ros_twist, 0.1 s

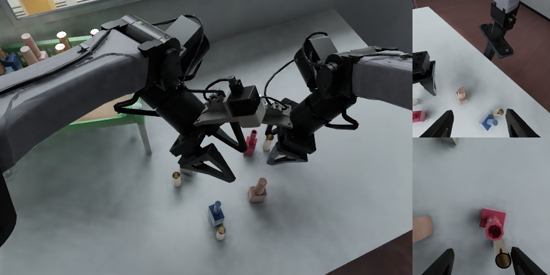R 331 -156 46, -3 43 -90, 99 -14 -10, 68. L 244 -57 169, -47 -69 -55, -88 43 21, 63. Camera 24 13 627, 49 -5 -87, -6 -100 3

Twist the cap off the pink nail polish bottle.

right_twist: {linear: {x: -0.035, y: -0.096, z: 0.094}, angular: {x: 1.20, y: -0.20, z: 0.20}}
right_gripper: {position: 0.070}
left_twist: {linear: {x: 0.060, y: -0.156, z: -0.098}, angular: {x: -0.23, y: -0.31, z: -0.60}}
left_gripper: {position: 0.064}
